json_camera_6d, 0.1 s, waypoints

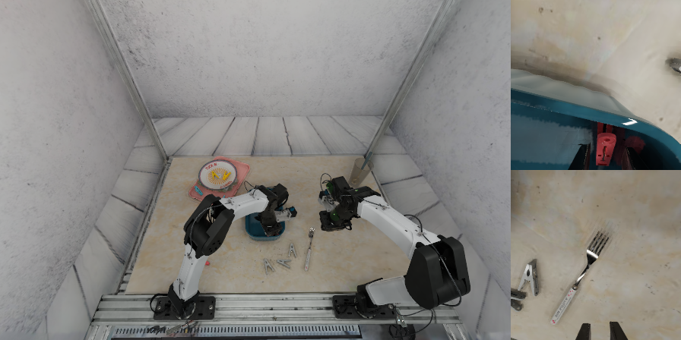R 268 219 821, -17 58 80, 97 -4 24, 16. L 72 260 894, 20 72 66, 34 58 -74, 22. Camera 879, -1 -67 -74
{"right": {"position": [0.268, 0.219, 0.821], "rotation": [-0.174, -0.816, 0.552, 0.969, -0.043, 0.242], "gripper": 0.016}, "left": {"position": [0.072, 0.260, 0.894], "rotation": [0.918, -0.376, 0.127, 0.340, 0.582, -0.739], "gripper": 0.022}}

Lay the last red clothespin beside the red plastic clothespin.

{"right": {"position": [0.267, 0.220, 0.820], "rotation": [-0.185, -0.814, 0.550, 0.967, -0.052, 0.249], "gripper": 0.015}, "left": {"position": [0.072, 0.268, 0.901], "rotation": [0.918, -0.371, 0.141, 0.347, 0.578, -0.739], "gripper": 0.021}}
